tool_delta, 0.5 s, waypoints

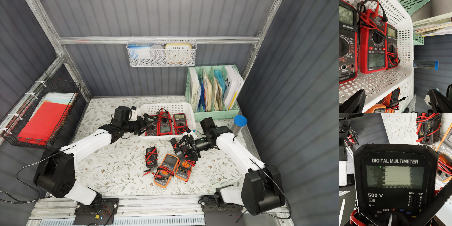R 43 669 304, -91 36 -19, 40 88 -25, 66. L -107 694 483, 74 49 45, 54 -84 3, 85. Camera 873, 0 78 63, 100 0 0

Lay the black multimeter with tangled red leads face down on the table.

R522461518522506486460 L492528461461490490501
